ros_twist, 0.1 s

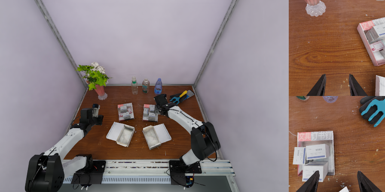R 362 -178 138, 54 -5 -84, -14 -99 -3, 66. L 315 292 115, 71 -6 -70, -8 -100 1, 37. Camera -120 -47 889, 64 0 -77, 0 -100 0

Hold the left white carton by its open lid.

right_twist: {linear: {x: 0.016, y: 0.112, z: -0.009}, angular: {x: 0.17, y: 0.33, z: 0.06}}
right_gripper: {position: 0.065}
left_twist: {linear: {x: -0.013, y: -0.017, z: 0.002}, angular: {x: -0.09, y: 0.32, z: -0.15}}
left_gripper: {position: 0.036}
